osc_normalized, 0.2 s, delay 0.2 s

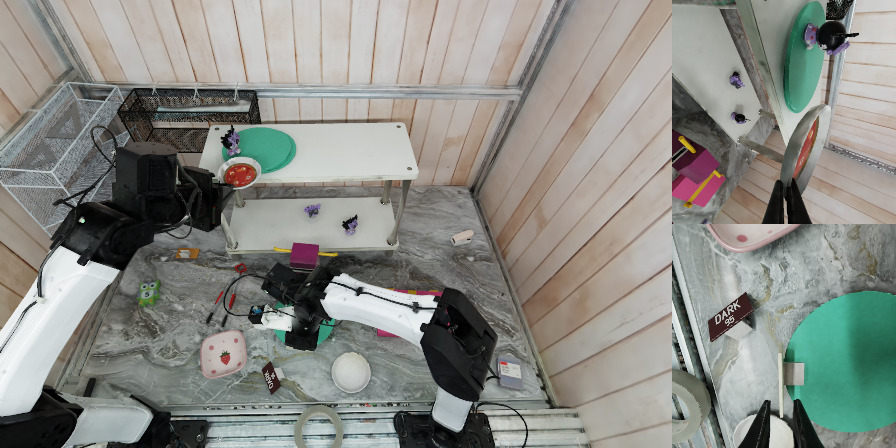R 180 11 106, 1 23 -97, 99 -14 -3, 17. L 351 130 413, 78 -39 -48, 47 -14 87, 2. Camera -118 -57 882, 63 -2 -78, -2 -100 1

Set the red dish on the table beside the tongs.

[0.000, 0.000, 0.000, 0.000, 0.000, 0.000, 0.62, -0.070, 0.115, -0.124, 0.008, 0.000, -0.038, 1.00]
